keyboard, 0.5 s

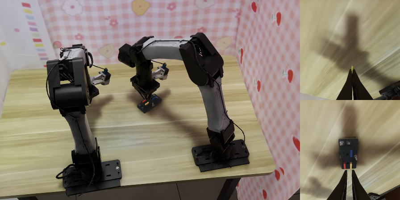R -15 926 755, 5 100 -5, 67 -7 -73, 13. L -243 923 729, 0 100 -1, 68 -1 -74, 3. Camera 980, 0 78 62, 100 0 0

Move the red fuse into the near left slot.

R> a4 f12 w1 i1 j1 x1 L> x3
